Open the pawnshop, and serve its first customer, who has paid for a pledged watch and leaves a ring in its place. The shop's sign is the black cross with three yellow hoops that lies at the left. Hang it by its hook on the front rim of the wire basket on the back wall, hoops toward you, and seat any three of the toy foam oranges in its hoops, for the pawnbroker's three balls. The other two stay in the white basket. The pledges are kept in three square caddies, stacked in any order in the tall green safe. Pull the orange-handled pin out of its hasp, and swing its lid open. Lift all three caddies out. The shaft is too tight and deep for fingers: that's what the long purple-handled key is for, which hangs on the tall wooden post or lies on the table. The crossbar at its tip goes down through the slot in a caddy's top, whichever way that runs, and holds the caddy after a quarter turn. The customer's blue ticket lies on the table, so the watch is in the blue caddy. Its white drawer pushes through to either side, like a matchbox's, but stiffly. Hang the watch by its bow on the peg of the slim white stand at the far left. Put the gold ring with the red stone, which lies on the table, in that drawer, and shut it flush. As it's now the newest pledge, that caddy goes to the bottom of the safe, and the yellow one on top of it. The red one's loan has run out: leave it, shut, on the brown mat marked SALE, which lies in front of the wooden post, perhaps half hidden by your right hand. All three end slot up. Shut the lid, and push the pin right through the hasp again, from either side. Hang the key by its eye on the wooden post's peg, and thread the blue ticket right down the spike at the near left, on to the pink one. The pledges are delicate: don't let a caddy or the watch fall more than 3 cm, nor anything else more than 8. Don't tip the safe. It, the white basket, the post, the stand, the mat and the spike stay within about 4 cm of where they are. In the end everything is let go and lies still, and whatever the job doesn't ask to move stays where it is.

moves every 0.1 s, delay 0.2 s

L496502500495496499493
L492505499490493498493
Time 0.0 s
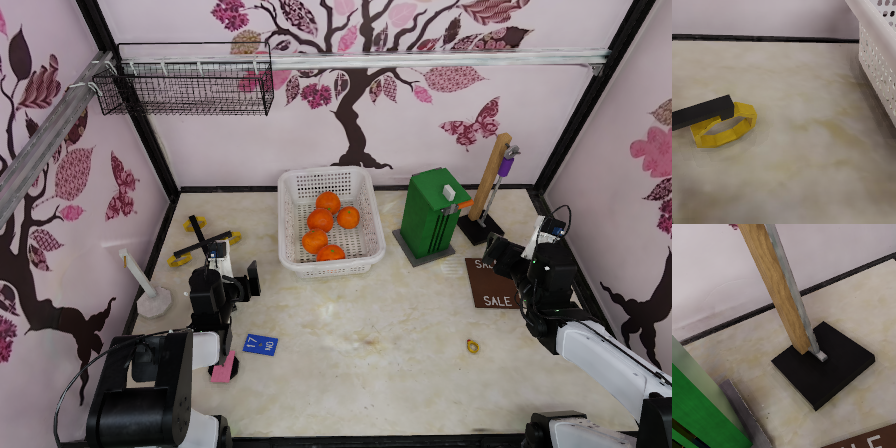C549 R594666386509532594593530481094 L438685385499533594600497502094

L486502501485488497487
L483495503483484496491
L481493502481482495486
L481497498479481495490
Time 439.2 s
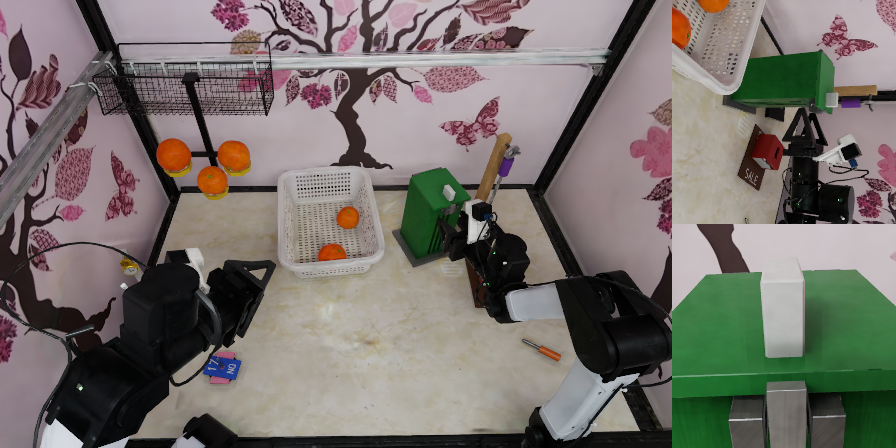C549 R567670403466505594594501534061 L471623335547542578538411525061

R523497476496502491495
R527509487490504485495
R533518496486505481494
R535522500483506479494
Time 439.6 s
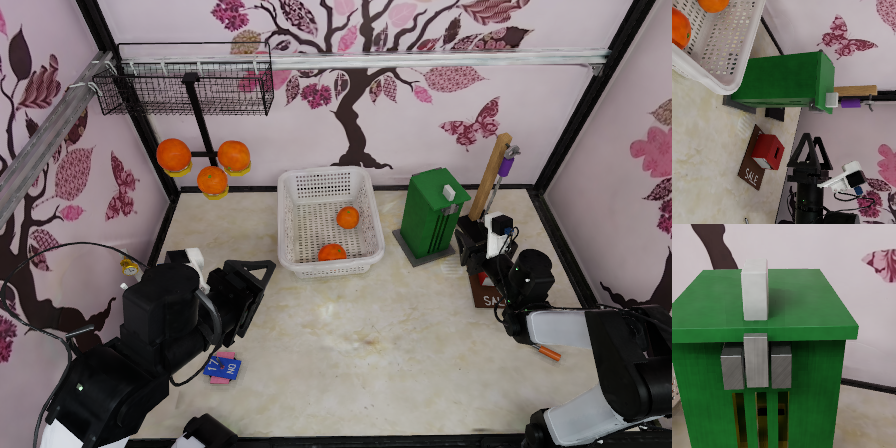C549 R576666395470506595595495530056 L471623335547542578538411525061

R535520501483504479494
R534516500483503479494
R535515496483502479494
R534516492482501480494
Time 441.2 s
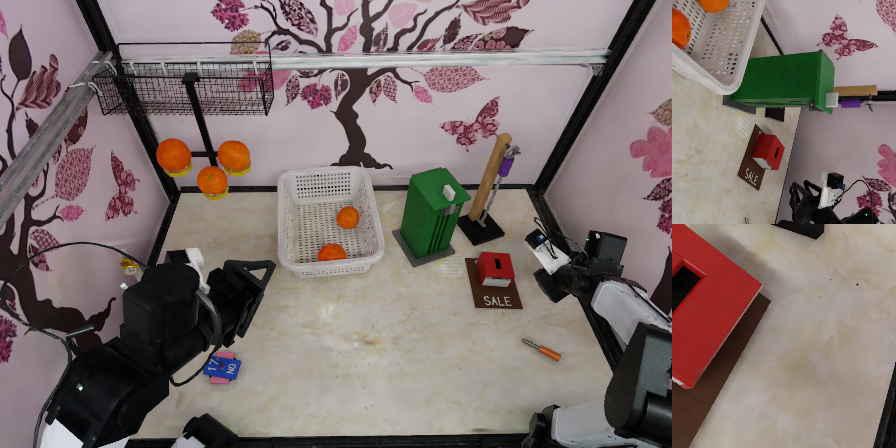C549 R621687379503575566580459543040 L471623335547542578538411525061

R509505465483492497500
R507505461482491498500
R504506456481489500500
R503505459482490501500
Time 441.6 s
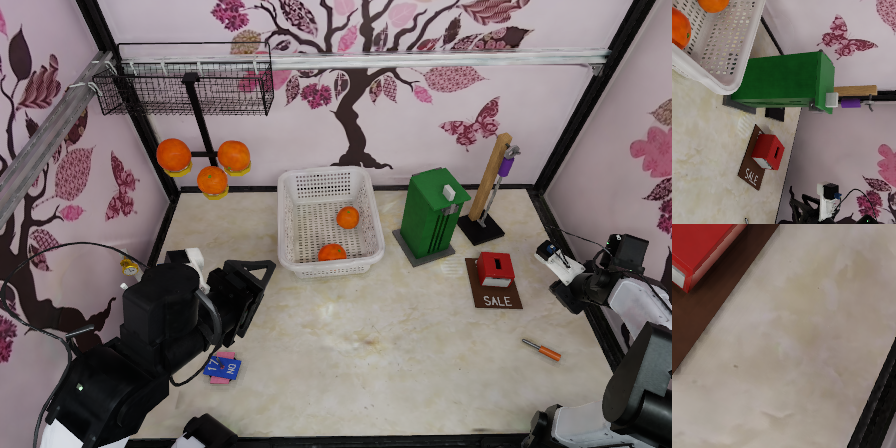C549 R626689370503584554576463553040 L471623335547542578538411525061

R500504456482489503500
R496504452481487504500
R495504455482489505500
R491503455483488507500
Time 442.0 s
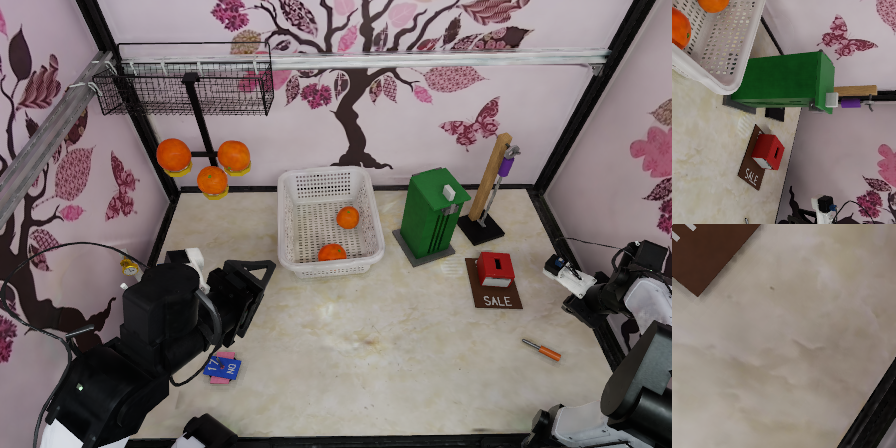C549 R630691359500591541572471564040 L471623335547542578538411525061

R488501459485488508500
R488500460486489508500
R487498465488490508500
R487497474491492507500
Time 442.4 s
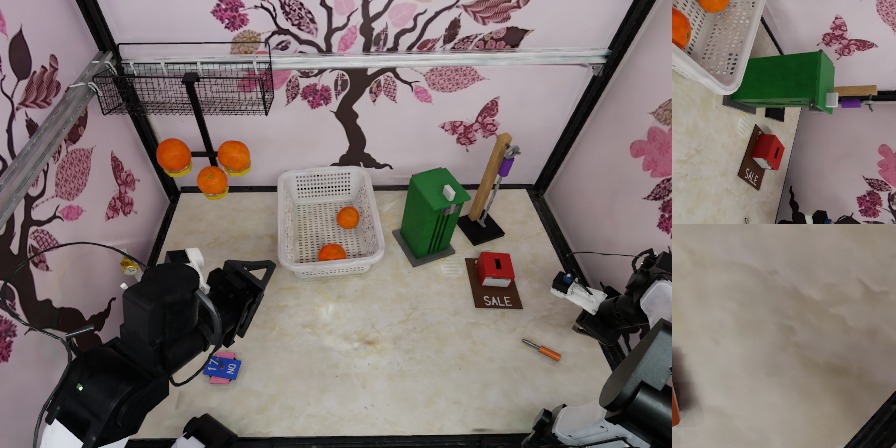C549 R631692349494596529567482572040 L471623335547542578538411525061

R488497477492494506500
R489496479492495506500
R490496480493496506500
R490496481493496506500
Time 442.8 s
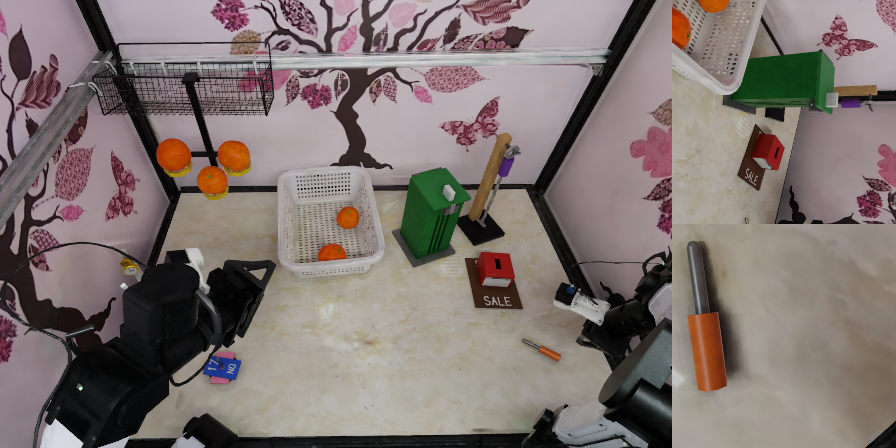C549 R630693343490597523563488577040 L471623335547542578538411525061

R490496481493496506500
R490496481493497506500
R490496481494497506500
R490495484494497506500
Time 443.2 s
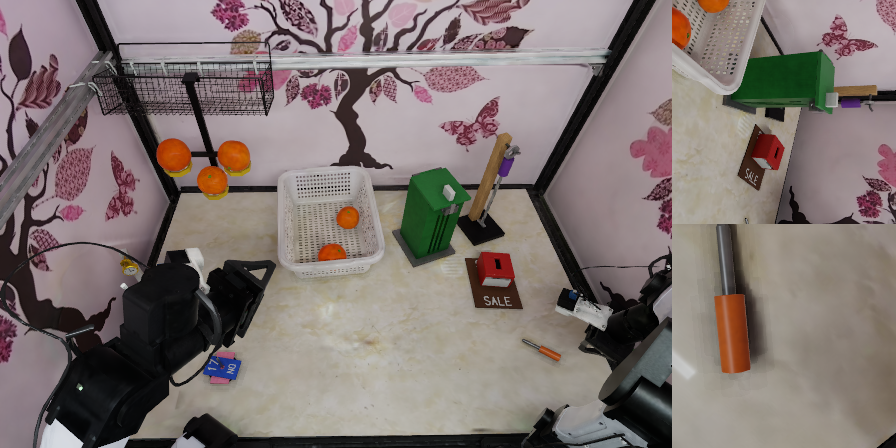C549 R630693340488597519562492578040 L471623335547542578538411525061

R490495487495497505500
R489495490496498505500
R490494491496499505500
R490494491496499505500
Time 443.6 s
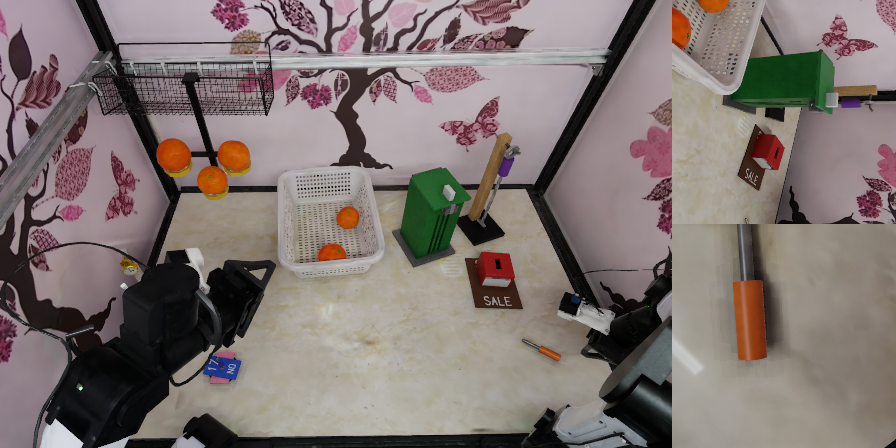C549 R631693339487598518561494579040 L471623335547542578538411525061

R490494491496499505500
R491496492497499504500
R492497493497500504500
R494498495498500503500
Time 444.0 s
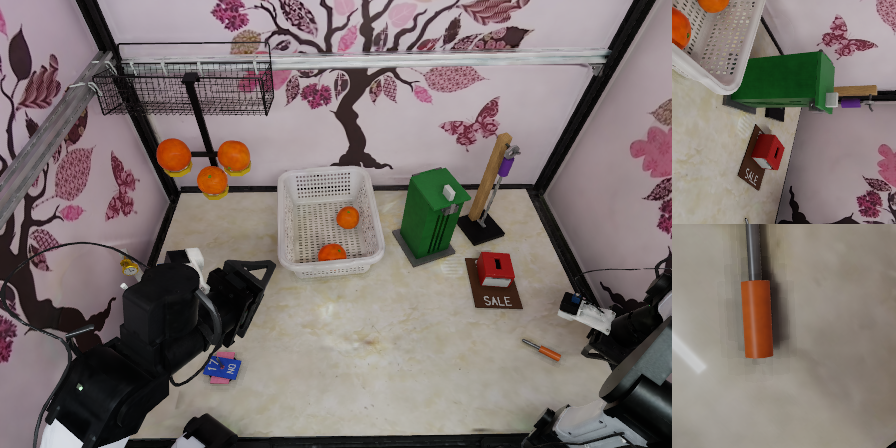C549 R630692338485598516560496580040 L471623335547542578538411525061

R496498498
R498499500
hold
hold
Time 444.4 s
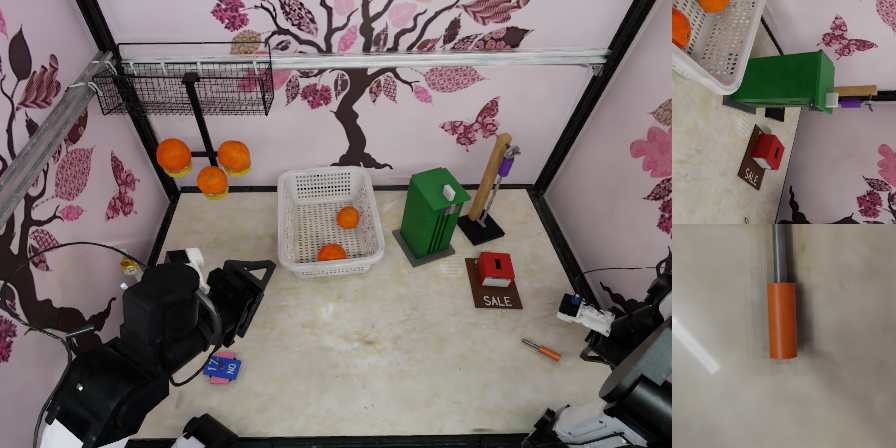C549 R628692336482597513560500580040 L471623335547542578538411525061

hold
R499511505502500499500
R498522508502500498500
R495534509502500498495
R493539509502500499495
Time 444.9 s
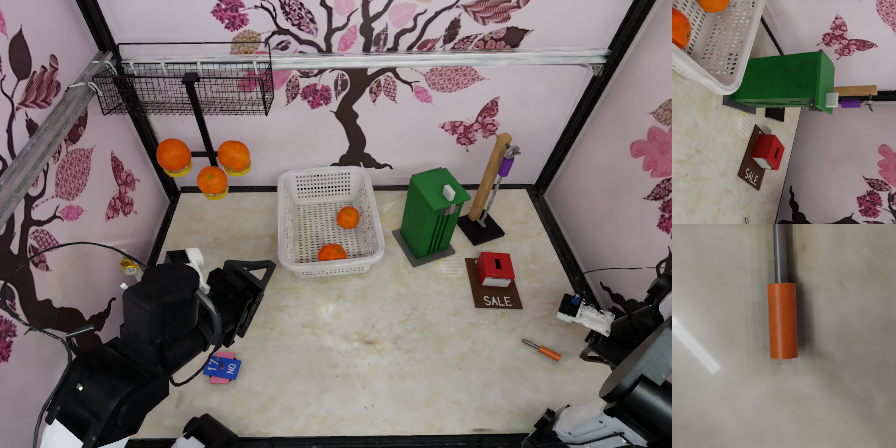C549 R628693336483598514560499580040 L471623335547542578538411525061

R495536510
R497530509
R497525509
R495521507501501500500
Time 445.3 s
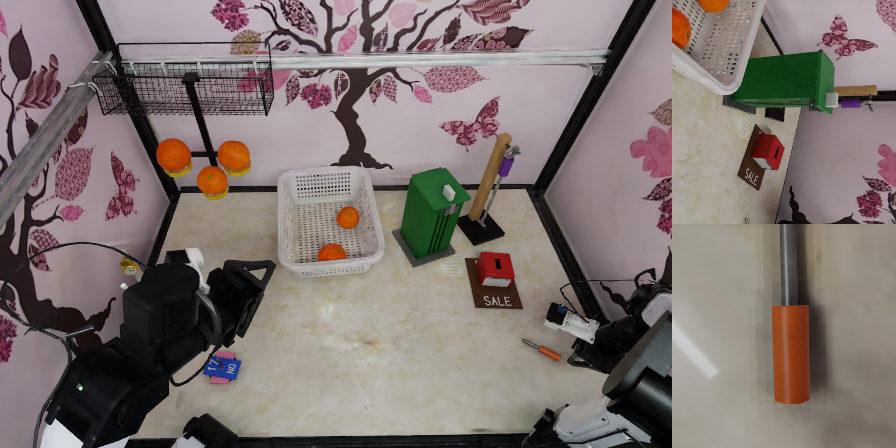C549 R626704337483598514559499581036 L471623335547542578538411525061

R496516505
R495515504
R494514502
R493516501
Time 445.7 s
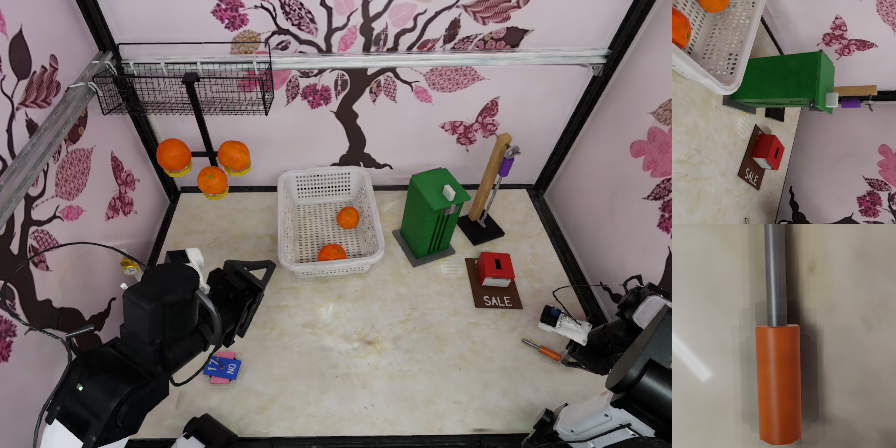C549 R626707339484598515559498580036 L471623335547542578538411525061

R493516501
R493516501
R493513501
R494510501
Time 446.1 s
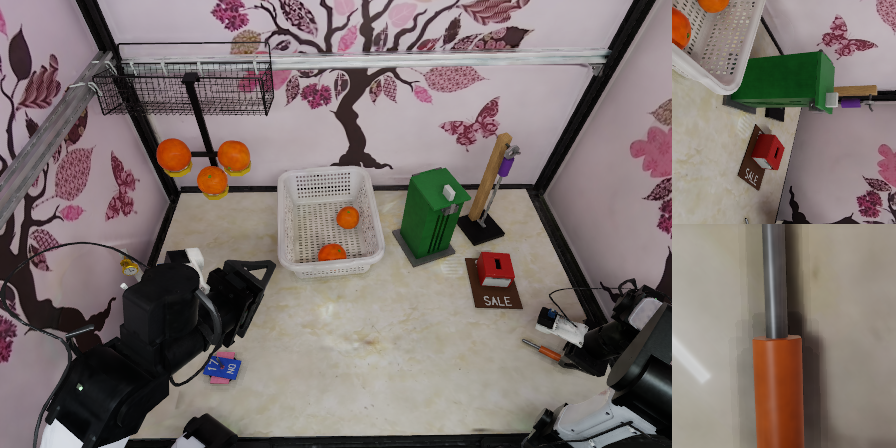C549 R625710339484598515559498580036 L471623335547542578538411525061

R495508501
R495507500
R494507499
R495506499
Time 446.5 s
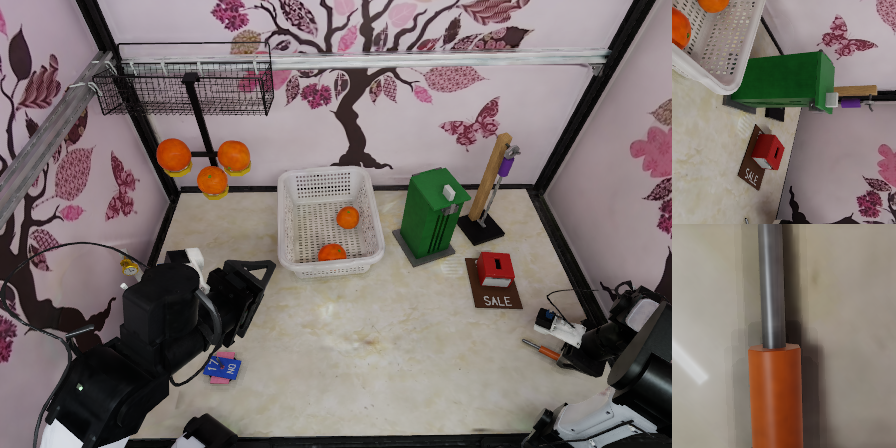C549 R625711339484598515559497580036 L471623335547542578538411525061

R497503500
hold
hold
hold
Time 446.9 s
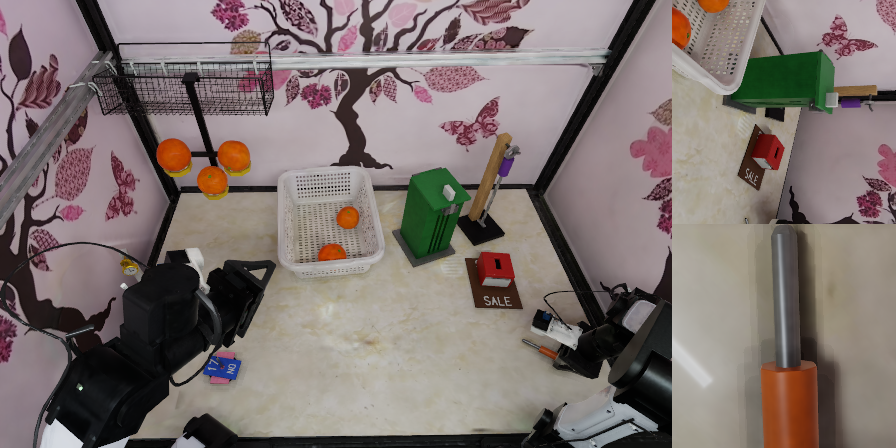C549 R624713339483597515560498580036 L471623335547542578538411525061

hold
R500500499499499501464
R500500499499499501464
R500500499499499500485
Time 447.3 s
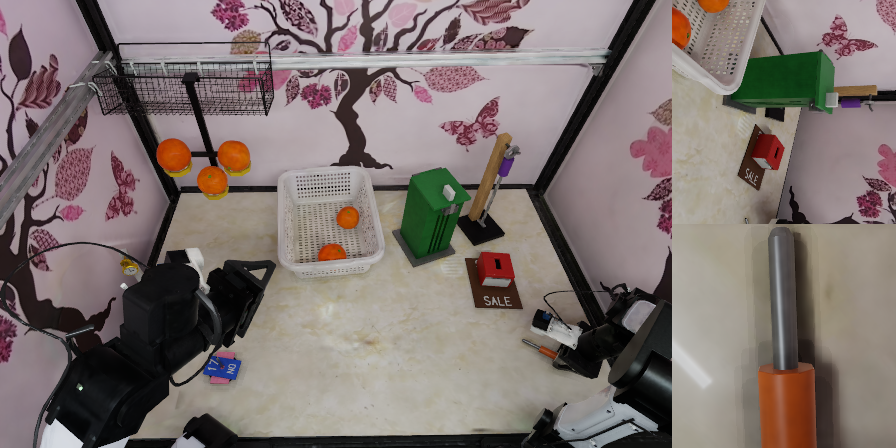C549 R624713339483597515560498580015 L471623335547542578538411525061

R500500499499500500485
R501499499499500500485
R499485497
R497471496498499502490
R502455511504499500490
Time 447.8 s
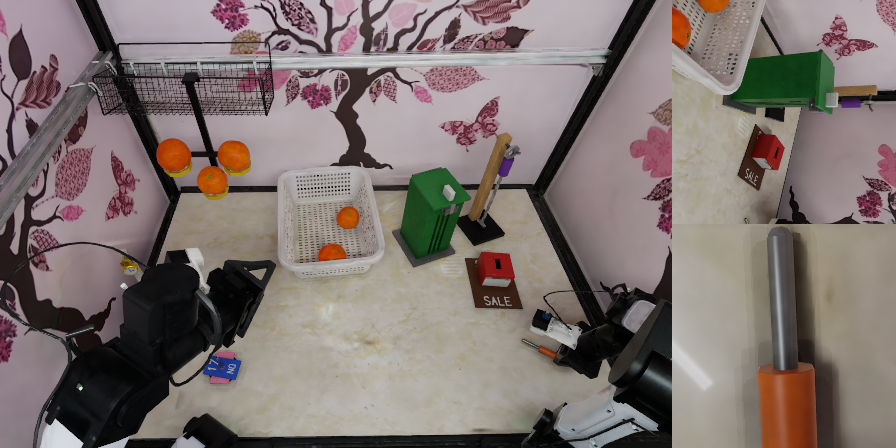C549 R623713339482597514560499580015 L471623335547542578538411525061

R508443527512498497490
R508453534515497496490
R505467534516497497490
R504478532515497498490
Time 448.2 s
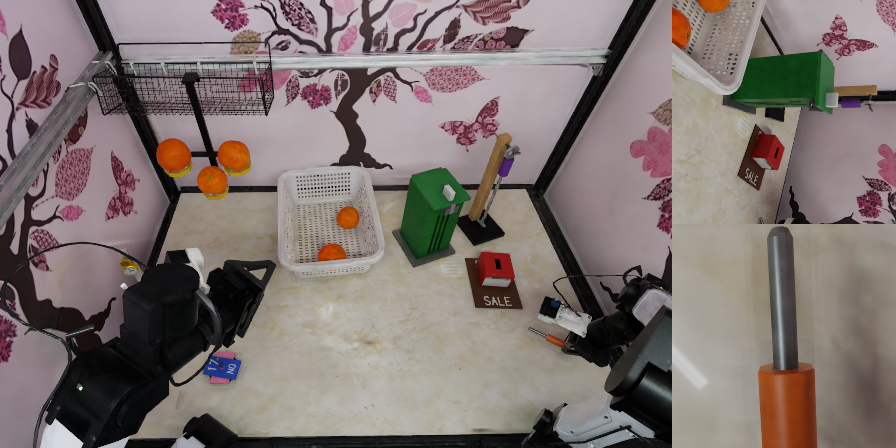C549 R626699345484596521559492580015 L471623335547542578538411525061

R507481534516498497490
R511477545521497495490
R512475552524496495490
R511477550522496495490
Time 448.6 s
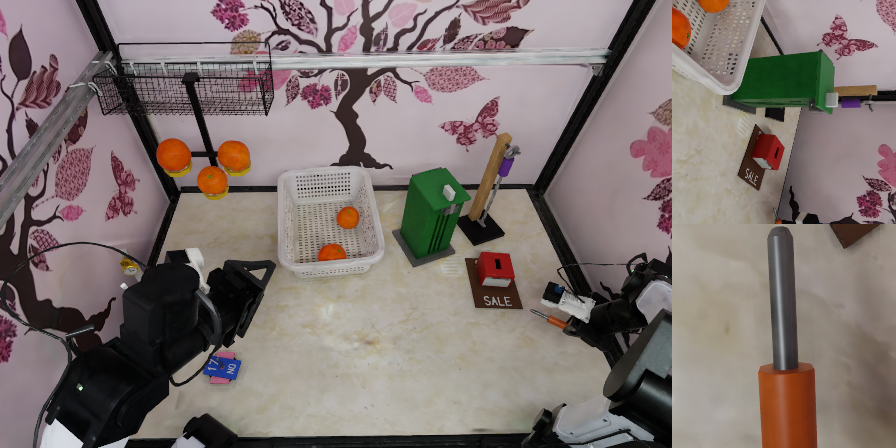C549 R626695352484594531556483581015 L471623335547542578538411525061

R510476553523495495490
R509474554525495495490
R509475550523495496490
R508471552525495496490
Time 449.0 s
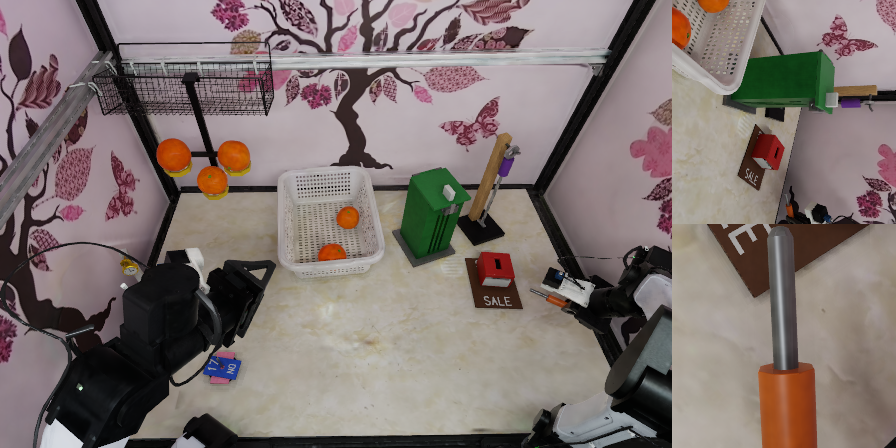C549 R627692364485588545551468580015 L471623335547542578538411525061

R506468554527494496490
R504469547524494496490
R503466548525493496490
R502464551527492495490
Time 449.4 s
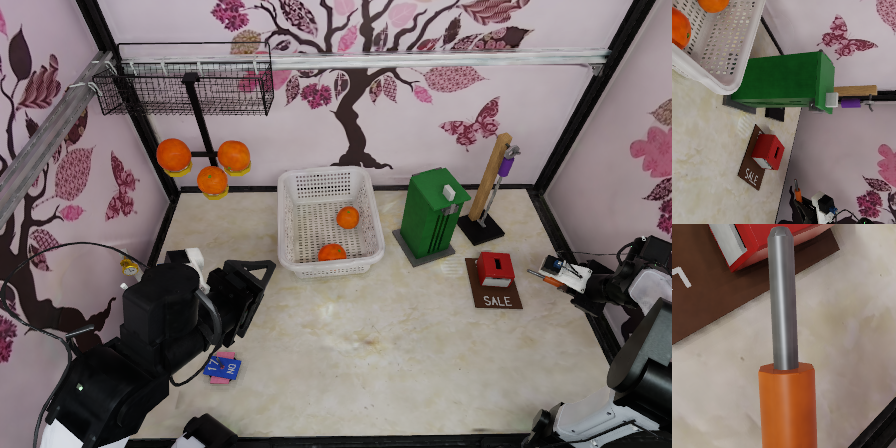C549 R628688375483579559546453576015 L471623335547542578538411525061

R502467544524493496490
R499464545526492495490
R497460546528491495490
R493456549531489495490
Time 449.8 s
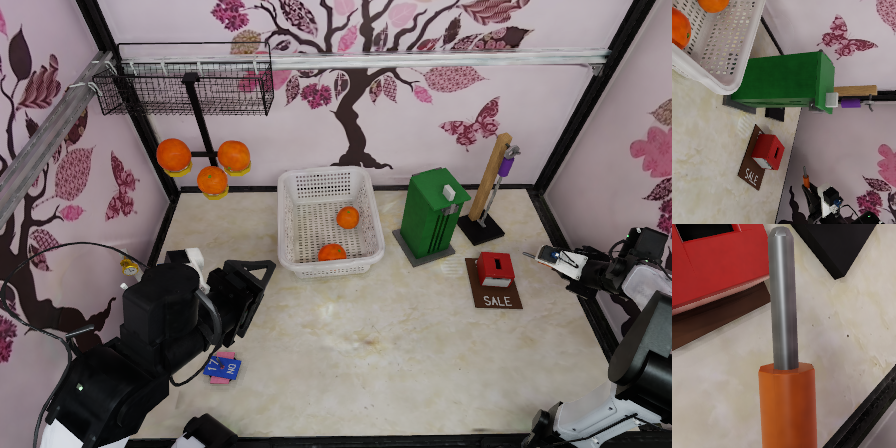C549 R627684385480569570539440570015 L471623335547542578538411525061

R491455549532487495490
R488454545533486494490
R486453542533485494490
R483452537533485493490
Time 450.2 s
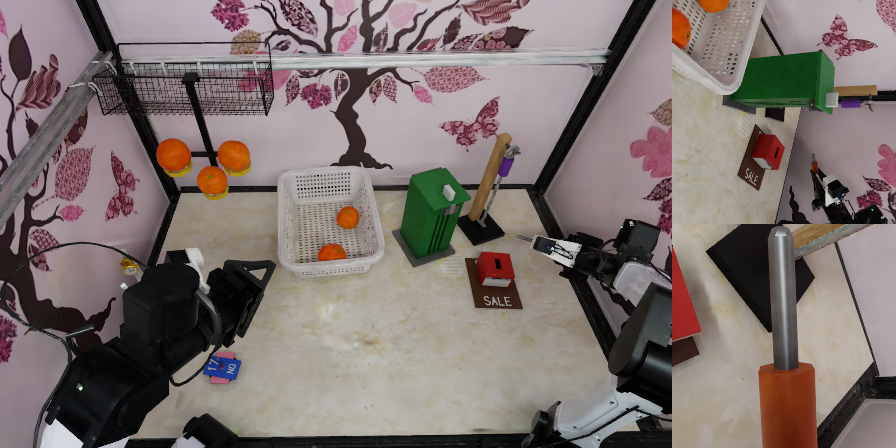C549 R623679397472552581530425559015 L471623335547542578538411525061

R481454533533484493490
R478457528532484493490
R476460523531483493490
R474464517531483493490
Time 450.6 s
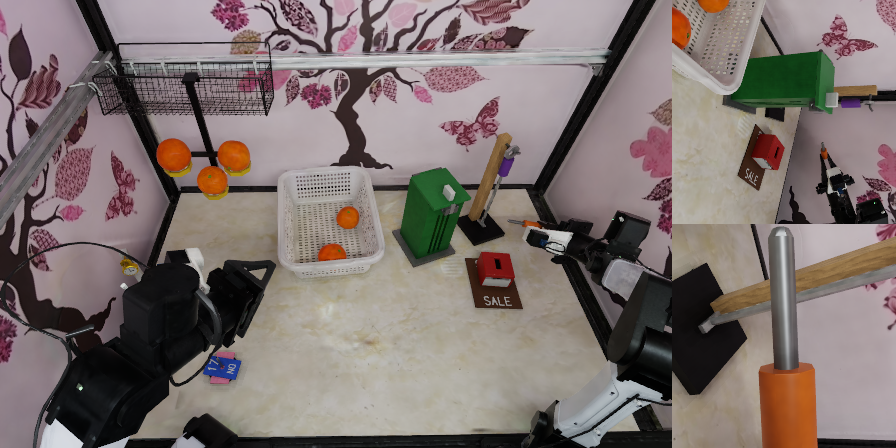C549 R617671406462533586519412542015 L471623335547542578538411525061

R472468513530483493490
R471473507530483492490
R470477503529483491490
R470480505526485492490
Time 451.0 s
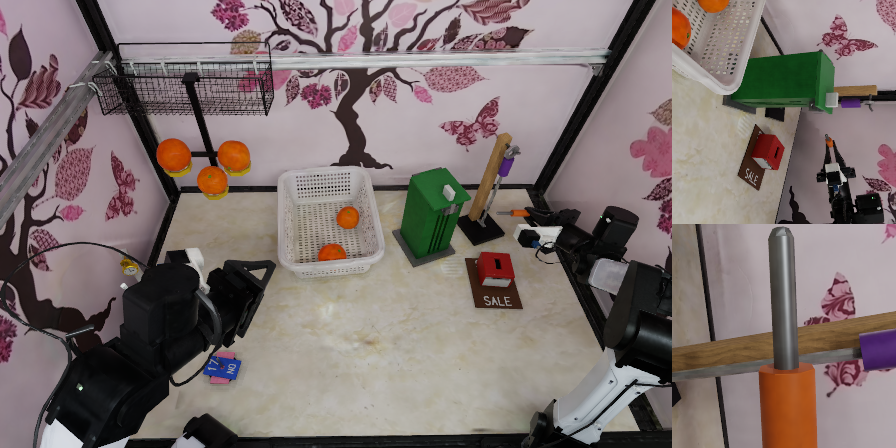C549 R609667411448515584510403524015 L471623335547542578538411525061

R470482507523488493490
R472484511517493495490
R477483513513497497490
R484481514510500498490
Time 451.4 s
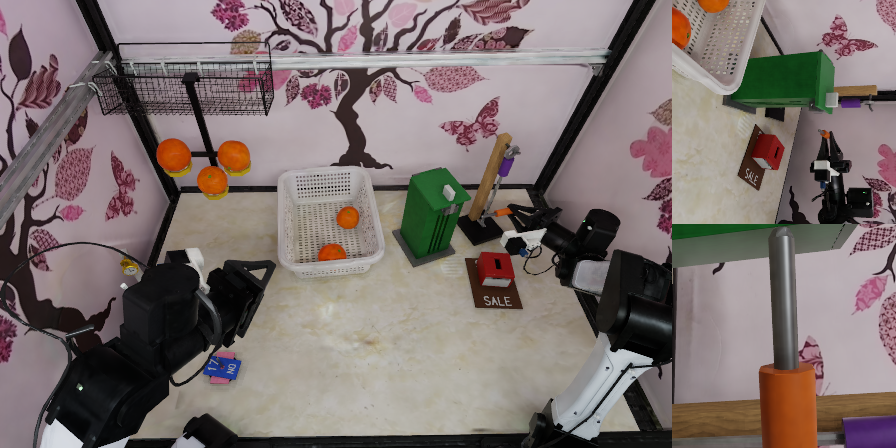C549 R599668413437505577503400509015 L471623335547542578538411525061

R491481515509502498490
R495482515508503499490
R497483513508503499490
R497484512507503499490
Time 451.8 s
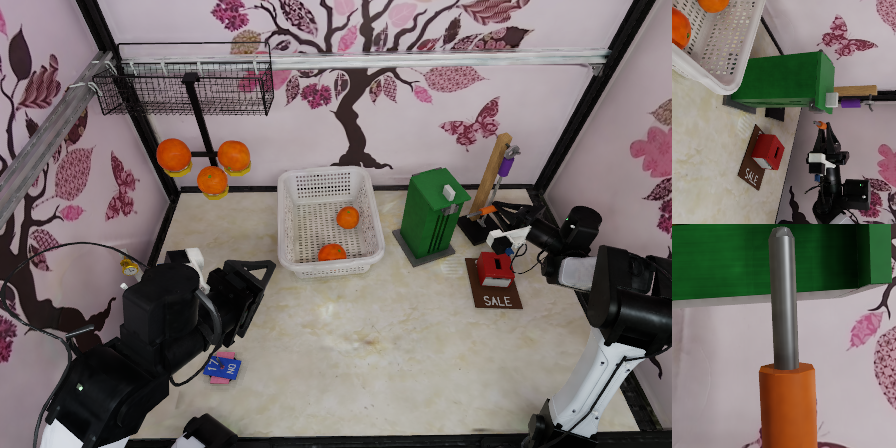C549 R593667415434503575502400506015 L471623335547542578538411525061

R497484512507503499490
R497483512507503499490
R497484512507503499490
R500486510506503499490
